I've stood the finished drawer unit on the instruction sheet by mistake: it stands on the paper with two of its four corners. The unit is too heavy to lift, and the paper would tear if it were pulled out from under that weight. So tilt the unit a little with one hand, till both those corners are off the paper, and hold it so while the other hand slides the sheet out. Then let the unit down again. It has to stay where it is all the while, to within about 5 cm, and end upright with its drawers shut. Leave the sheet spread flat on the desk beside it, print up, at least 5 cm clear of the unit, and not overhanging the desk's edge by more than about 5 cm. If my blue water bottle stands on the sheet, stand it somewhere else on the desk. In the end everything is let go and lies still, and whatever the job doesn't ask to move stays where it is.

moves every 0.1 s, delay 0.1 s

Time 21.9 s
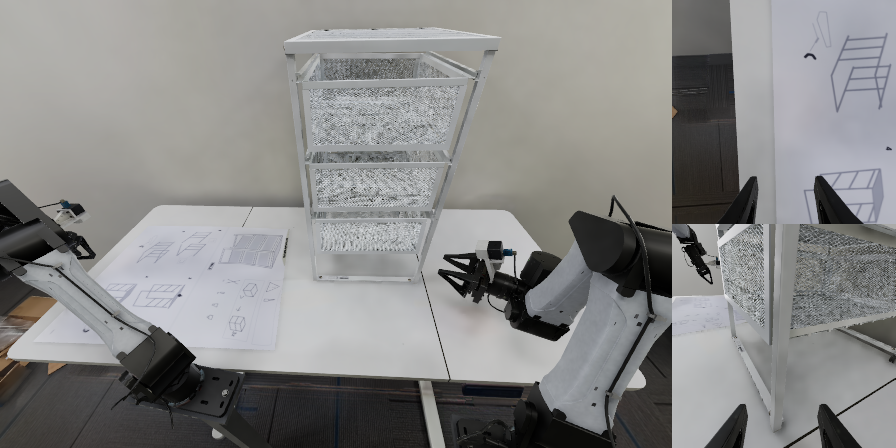C540 R565622354415503553553497585051 L324628369505592539600498492042

R502504503496503501500
R501502502
hold
hold
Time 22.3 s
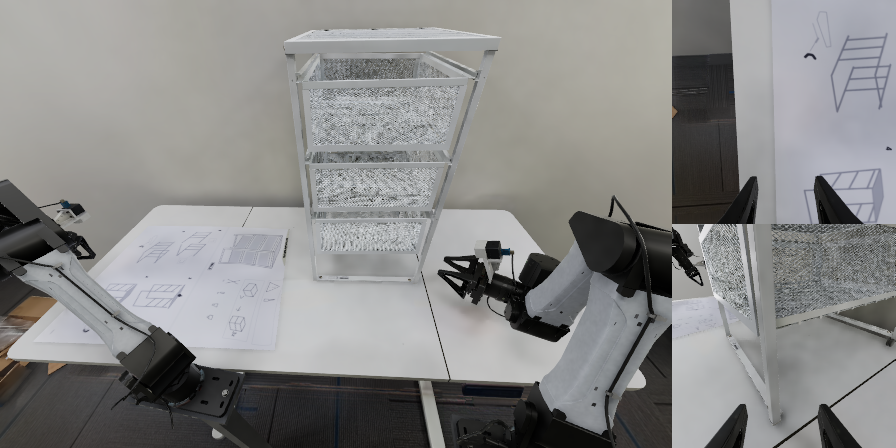C540 R566624355418505557557503582051 L324628369505592539600498492042

R499498500
R499498499
R499498500
R499498500
R500498500
R500498500
R500498500
R500498500
R500498500
R500498500
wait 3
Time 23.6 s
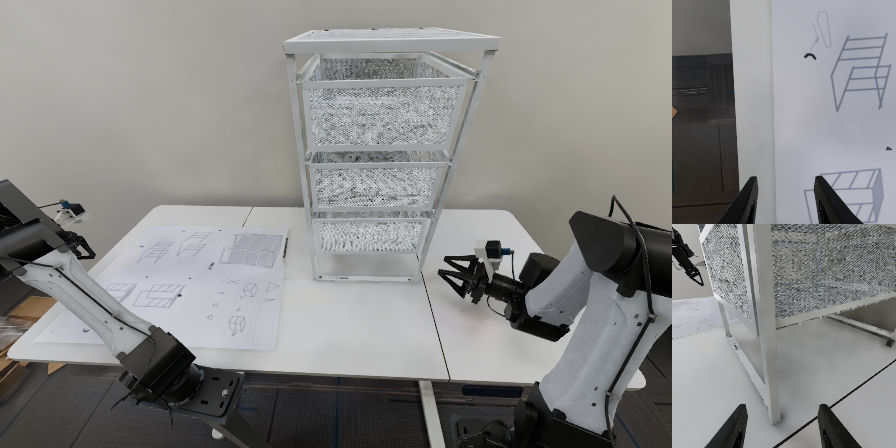C540 R566624355417505556556503583051 L324628369505592539600498492042

hold
hold
hold
hold
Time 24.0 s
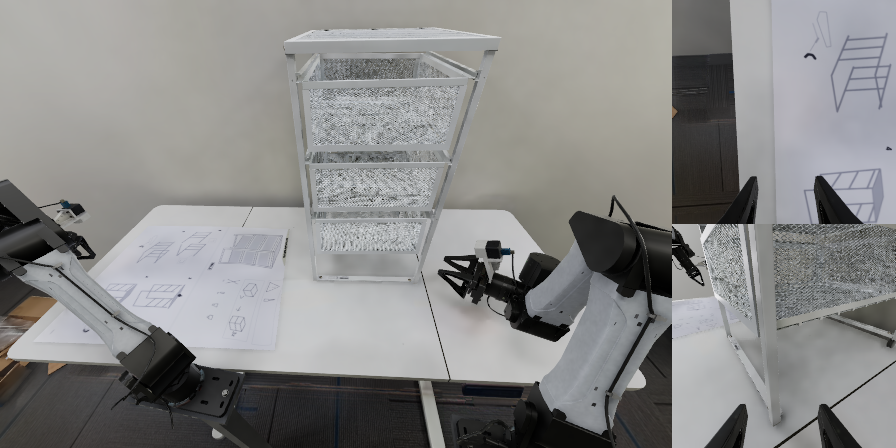C540 R566623355417505556556502583051 L324628369505592539600498492042

done
